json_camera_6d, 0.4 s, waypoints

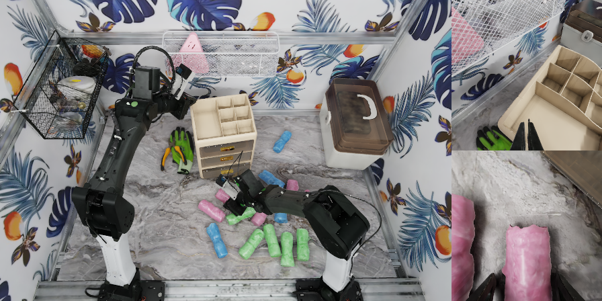R 17 186 994, -48 21 85, 55 -69 47, 60. L -107 -160 846, 60 -22 77, 72 57 -40, 5. Camera 944, 1 -56 -83
{"right": {"position": [0.017, 0.186, 0.994], "rotation": [-0.686, -0.695, -0.215, 0.550, -0.689, 0.472], "gripper": 0.060}, "left": {"position": [-0.107, -0.160, 0.846], "rotation": [0.353, -0.793, -0.496, 0.720, 0.569, -0.397], "gripper": 0.005}}

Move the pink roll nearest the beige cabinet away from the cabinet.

{"right": {"position": [0.016, 0.188, 0.997], "rotation": [-0.688, -0.692, -0.219, 0.548, -0.693, 0.467], "gripper": 0.054}, "left": {"position": [-0.107, -0.160, 0.846], "rotation": [0.353, -0.793, -0.497, 0.721, 0.569, -0.396], "gripper": 0.005}}
